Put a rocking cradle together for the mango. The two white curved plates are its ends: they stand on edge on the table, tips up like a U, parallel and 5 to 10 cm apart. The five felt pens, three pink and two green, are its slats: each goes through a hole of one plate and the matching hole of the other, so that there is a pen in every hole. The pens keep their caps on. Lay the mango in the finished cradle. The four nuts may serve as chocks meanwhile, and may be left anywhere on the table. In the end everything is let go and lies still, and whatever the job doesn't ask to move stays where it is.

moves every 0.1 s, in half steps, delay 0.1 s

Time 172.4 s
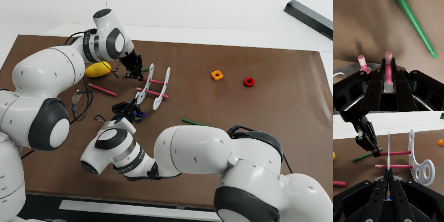C561 R472709381530531590595499468004e548627283 L474723418531595491527500596011e420623315

L510500499
L510500499
L510500499
L510500499
L510500499
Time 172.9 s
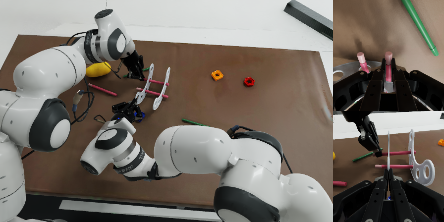C561 R472709381530531590595499468004e548627283 L476723418531595491527500596011e420623314

L510500499
L508500500
L508500500
L510500499
L510500499
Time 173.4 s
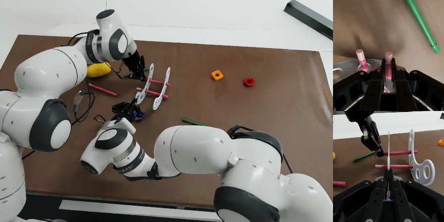C561 R472709381530531590595499468004e548627283 L477723417531595492527500596011e421623314

L510500499
L508500500
L507500499
L506500500
L504500502
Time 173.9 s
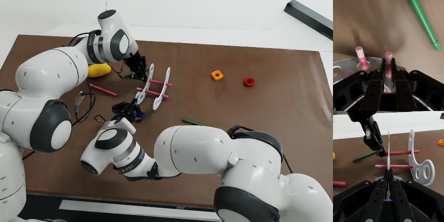C561 R472709381530531590595499468004e548627283 L479723417531595492527500596011e421623314

hold
hold
hold
L501500501500500500516
L501500501500500500516
L501500501500500500516
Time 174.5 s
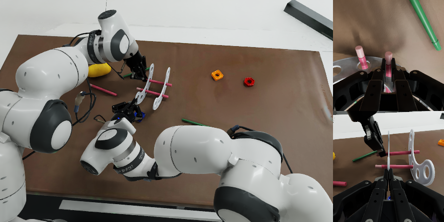C561 R472709381530531590595499468004e548627283 L479723417531595492527500596016e421623314

L501500501500500500506
hold
hold
hold
hold
